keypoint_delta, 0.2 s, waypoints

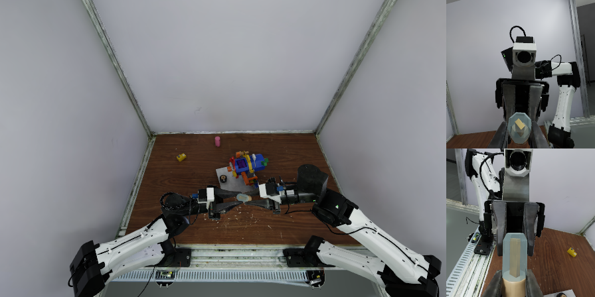R 73 541 241, -98 21 2, -3 -23 97, 23. L 36 525 236, 94 -35 1, 8 19 -98, 24. Camera 910, -1 77 64, 100 2 0

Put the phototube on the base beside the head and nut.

R500500500500497512500503489 L500500500499497516501503484
